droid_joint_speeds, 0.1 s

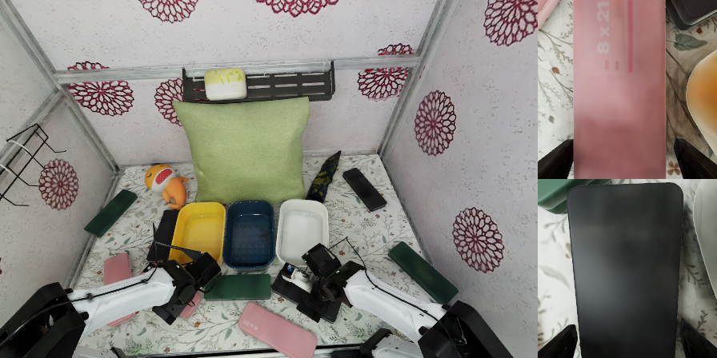R joints 31 72 29 -33 -10 -26, 175 -170 19, 14 26 -96, 85 -53 -2, 86. L joints -43 88 43 -46 -25 -100, 202 210 23, 25 34 -91, 82 -58 1, 86. Camera -60 -60 832, 65 -2 -76, -6 -100 -3

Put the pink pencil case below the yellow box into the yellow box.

[-0.02, -0.01, -0.01, 0.00, -0.01, -0.01, 0.00, 0.00, 0.00, -0.01, 0.01, 0.00, 0.00, 0.00]
